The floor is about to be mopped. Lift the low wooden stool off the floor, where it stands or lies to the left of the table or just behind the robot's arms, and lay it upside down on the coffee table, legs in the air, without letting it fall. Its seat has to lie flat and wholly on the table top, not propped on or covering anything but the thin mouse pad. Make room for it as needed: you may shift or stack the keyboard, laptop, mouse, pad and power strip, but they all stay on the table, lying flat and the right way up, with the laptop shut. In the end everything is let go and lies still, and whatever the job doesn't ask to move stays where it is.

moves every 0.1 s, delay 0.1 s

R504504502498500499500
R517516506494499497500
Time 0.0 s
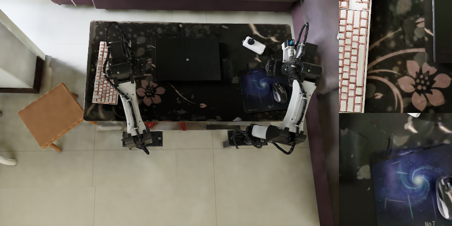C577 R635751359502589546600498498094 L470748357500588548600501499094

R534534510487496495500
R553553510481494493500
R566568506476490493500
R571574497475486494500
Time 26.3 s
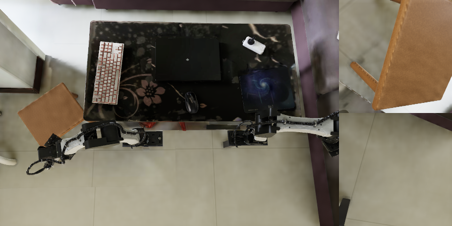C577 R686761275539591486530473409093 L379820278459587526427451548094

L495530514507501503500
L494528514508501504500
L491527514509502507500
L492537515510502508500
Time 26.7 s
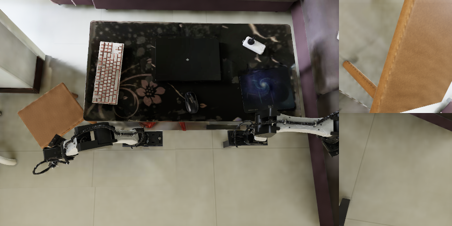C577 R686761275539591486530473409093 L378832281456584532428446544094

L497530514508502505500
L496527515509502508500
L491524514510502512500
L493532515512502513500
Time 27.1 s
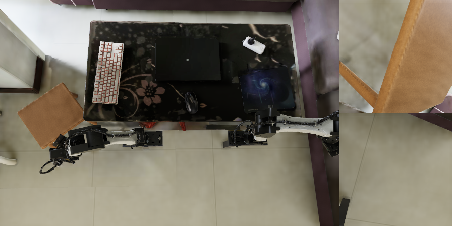C577 R686761275539591486530473409093 L377844285453579540431439539094

L497525512510502509500
L495517510510502512500
L491509508509503516500
L493512509509503517500
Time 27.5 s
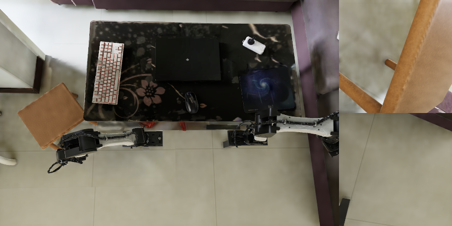C577 R686761275539591486530473409093 L378855288448571547436431533094

L498512509508503513500
L497507508508503514500
L493501507507504516500
L494501506506504516500
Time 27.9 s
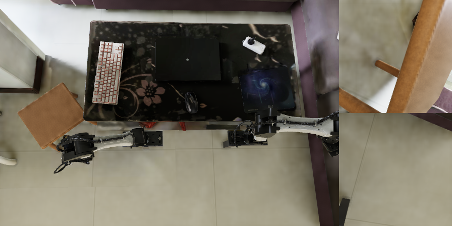C577 R686761275539591486530473409093 L378861289441561553444422528094

L497501506506504514500
L496497505504503512500
L495496505505504515500
L495497505506505520500
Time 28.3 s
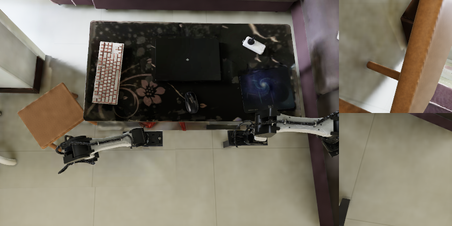C577 R686761275539591486530473409093 L378863290436552557453415525094

L496499505505505518500
L495495504505506521500
L491487503504507526500
L490486502502506523500
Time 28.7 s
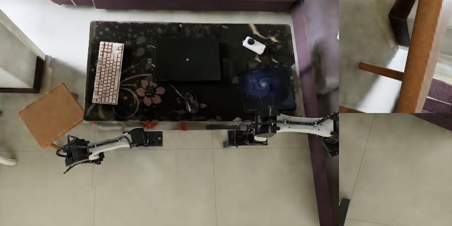C577 R686761275539591486530473409093 L379867291432542560463410521094

L494487502501505516500
L495486503500504511500
L494488503499503508500
L496492502499502505500
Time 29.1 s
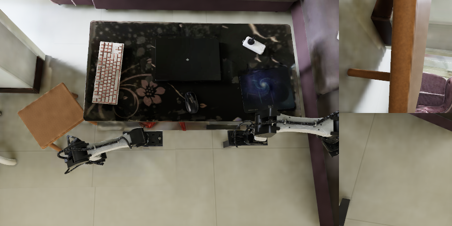C577 R686761275539591486530473409093 L377865291428529563479404520094

L498495502500502504500
L498496502500502503500
L498496502500502503500
L498497502500502503500
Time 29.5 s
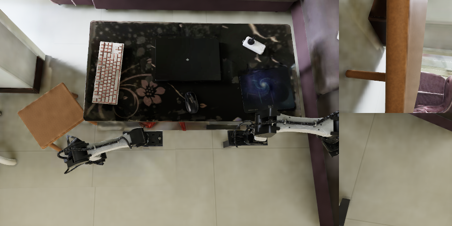C577 R686761275539591486530473409093 L377864291428528564480404520094

L498497502500502503500
L498497502499502503500
L498497502499501503500
L498497502499501503500
L498497502499501503500
L498497502
L498498502
